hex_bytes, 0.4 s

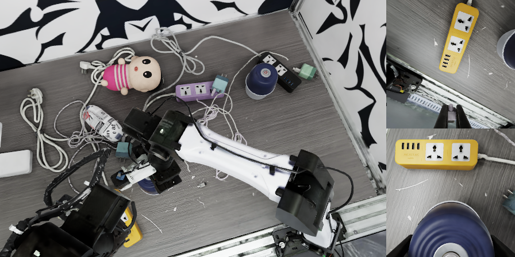R -103 668 89, -33 90 -30, -57 7 82, 83. L -169 592 -55, -1 100 0, 65 1 76, 10. Camera 772, 1 95 31, 100 -1 0

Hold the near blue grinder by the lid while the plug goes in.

8006DF8006447FCB1B871800800800800800800FFF
